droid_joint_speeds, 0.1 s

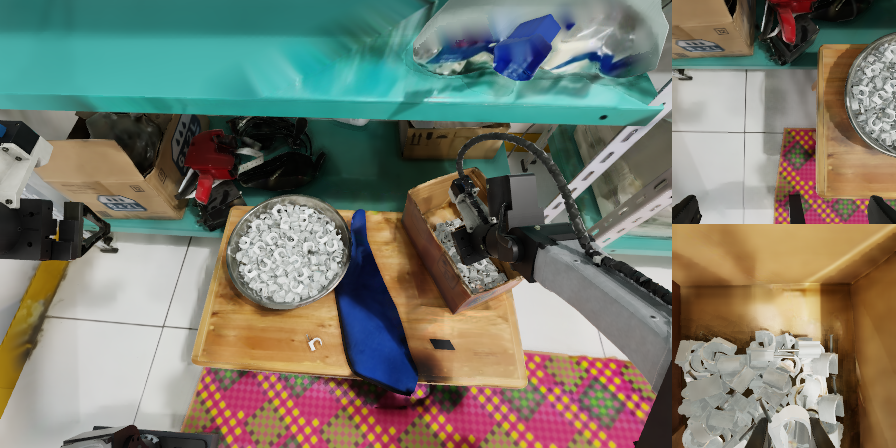R joints 9 101 63 -23 -2 -16, 411 -237 57, 48 11 -87, 41 -91 11, 24. L joints 12 78 97 -83 6 10, 280 349 294, 46 -1 -89, -1 -100 1, 93. Camera 97 -21 686, 46 5 -89, 6 -100 -3

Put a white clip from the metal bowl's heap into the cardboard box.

[0.00, 0.11, 0.04, -0.04, 0.01, 0.00, 0.87, 0.00, 0.00, 0.00, 0.00, 0.00, 0.00, 0.00]
